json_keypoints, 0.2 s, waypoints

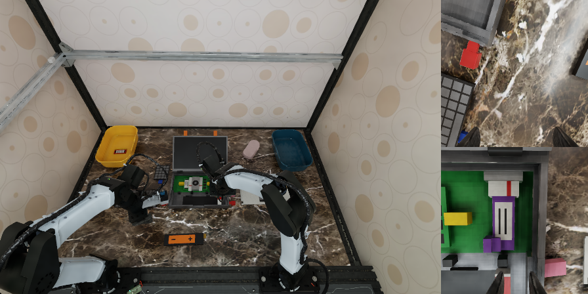R 324 -82 47, 32 -3 -95, 1 -100 4, 24. L 213 205 76, 8 -23 -97, -94 -34 0, 62. Camera -129 -50 875, 65 -2 -76, -1 -100 2
{"right": {"points": [286.0, -78.5, 161.1, 324.0, -60.6, 46.6, 324.5, -104.2, 48.2]}, "left": {"points": [202.7, 232.4, 192.5, 173.9, 190.6, 76.3, 251.3, 218.8, 76.1]}}

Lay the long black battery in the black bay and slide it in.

{"right": {"points": [254.7, -156.2, 175.4, 301.9, -128.0, 65.8, 302.3, -178.6, 64.7]}, "left": {"points": [186.7, 199.8, 187.4, 155.2, 160.1, 71.2, 234.2, 182.7, 71.0]}}
